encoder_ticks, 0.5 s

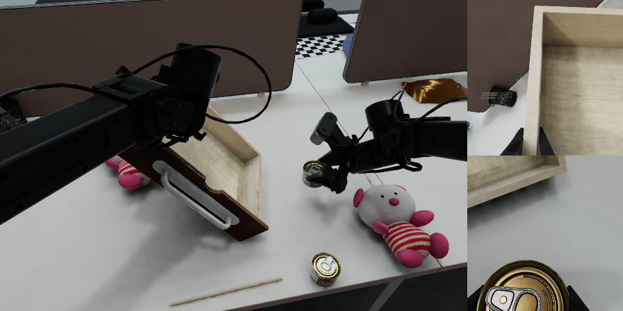R joints -4 100 65 -23 -37 -44, 413 -221 90, 43 59 -69, 79 -61 -3, 53. L joints -40 104 99 -32 -54 25, 460 104 275, 86 29 -42, -16 -64 -76, 9. Camera -38 35 598, 72 -11 -69, -15 -99 0
1997,3188,2786,1785,1631,1544,53,1590,3232,3176,1684,1438,2328,9

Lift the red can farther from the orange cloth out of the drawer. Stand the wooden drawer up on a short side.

1958,3289,2897,1667,1548,1344,12,1523,3299,3244,1871,1312,2670,0
